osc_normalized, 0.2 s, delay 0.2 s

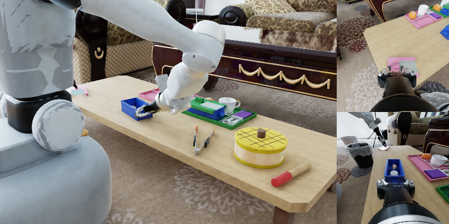R 467 47 205, 18 80 -58, 97 -23 0, 76. L 490 574 219, 43 -26 -87, -52 -86 0, 40. Camera -434 -880 733, 70 61 -37, 66 -75 1

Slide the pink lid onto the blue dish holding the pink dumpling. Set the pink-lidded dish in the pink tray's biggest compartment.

[0.002, -0.002, -0.001, 0.000, 0.000, 0.000, 0.31, 0.006, -0.009, 0.131, 0.001, -0.001, -0.002, 1.00]
